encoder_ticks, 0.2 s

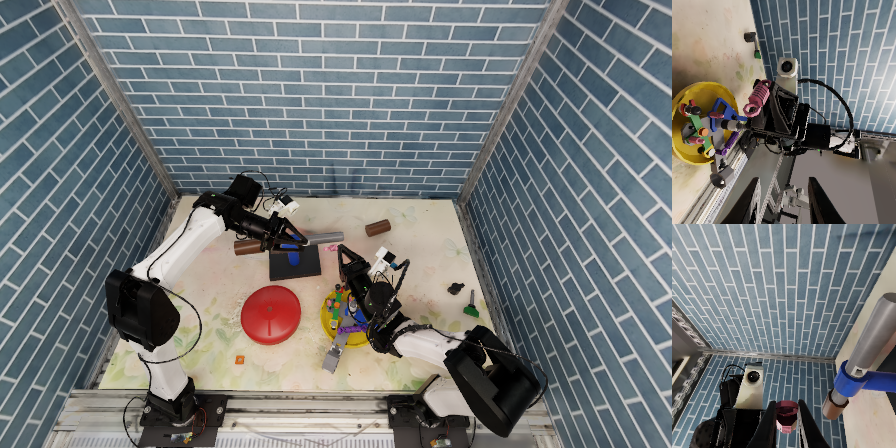R joints 39 79 24 61 13 86, 331 -86 238, 89 43 11, 12 1 -99, 15. L joints -20 107 103 -64 72 -20, 315 19 289, -22 -93 -30, -11 -28 95, 33. Camera -108 -59 899, 63 -1 -78, 0 -100 2
2495,2944,2322,2748,2197,3032,15,1821,3269,3217,1323,2863,1818,33

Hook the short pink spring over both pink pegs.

2515,2960,2301,2854,2183,3101,0,1821,3269,3217,1323,2863,1818,34
